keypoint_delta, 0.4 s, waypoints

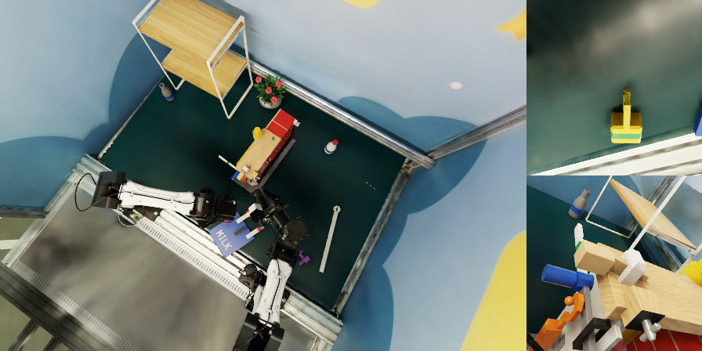R -4 808 114, -56 13 82, 66 -53 53, 19. L -224 941 42, -23 96 -13, 52 1 -86, 41. Camera 1007, 1 98 21, 100 -1 0

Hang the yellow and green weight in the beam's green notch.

R500500500503498502497503498 L487548487505501495500501503
